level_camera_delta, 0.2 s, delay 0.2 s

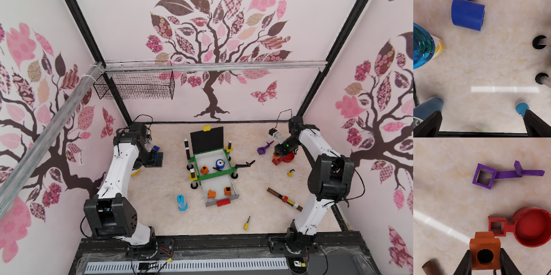R 378 773 538, -14 97 22, 84 0 54, 33. L -267 693 419, -2 98 20, 100 1 3, 94. Camera 888, -1 77 64, 100 1 0

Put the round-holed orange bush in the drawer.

R425423461500512499467 L500500500500500500500
